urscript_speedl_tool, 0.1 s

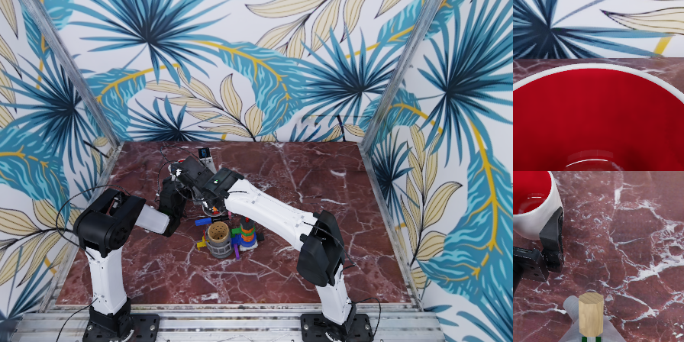R -129 654 455, -14 75 65, 98 -1 22, 29. L -260 794 600, -1 23 97, 100 -2 2, 83. Camera 883, 1 78 62, 100 -1 0

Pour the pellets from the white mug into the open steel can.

speedl(in_tool([-0.001, -0.011, 0.039, 0.04, 0.01, 0.01]), a=5) # right
rq_move(175) # right
speedl(in_tool([-0.065, -0.009, 0.015, 0.00, 0.00, 0.00]), a=5) # left
rq_move(67) # left
